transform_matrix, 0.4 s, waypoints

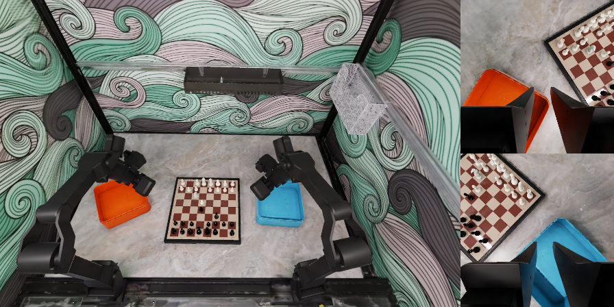R 327 -201 152, 30 28 -91, 67 -74 -1, 21. L 333 262 153, 36 -23 -91, -54 -84 0, 22. Camera -140 -52 867, 65 -2 -76, 0 -100 2
right matrix: 0.675 0.674 0.301 0.327 0.612 -0.739 0.281 -0.201 0.412 -0.005 -0.911 0.152; gripper: 0.021
left matrix: 0.765 -0.538 0.355 0.333 -0.486 -0.843 -0.231 0.262 0.424 0.004 -0.906 0.153; gripper: 0.022

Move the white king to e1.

done
